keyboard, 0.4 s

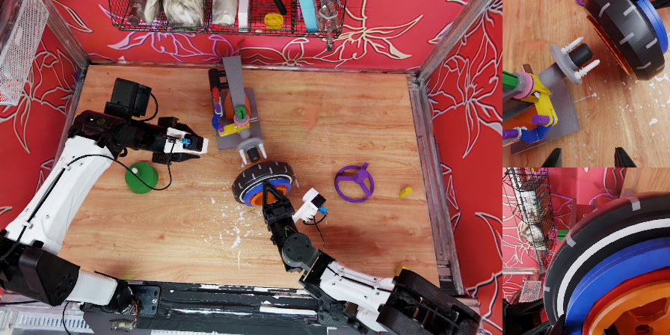R 36 730 242, -33 6 94, 7 100 -4, 24. L -134 670 325, 69 71 16, -15 35 -92, 37. Camera 890, -1 93 38, 100 1 0

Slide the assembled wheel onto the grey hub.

R> a1 r1 x24
